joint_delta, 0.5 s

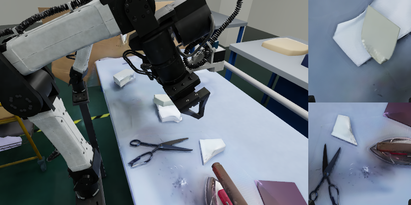R joints -13 78 99 -83 -5 -11, 283 -348 306, 48 -1 -88, -1 -100 1, 94. L joints -29 116 111 -76 2 19, 367 83 159, 13 -12 -98, -75 -66 -2, 94. Camera 81 -664 570, 28 76 -59, 94 -34 0

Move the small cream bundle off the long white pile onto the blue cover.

L477635658441560620500
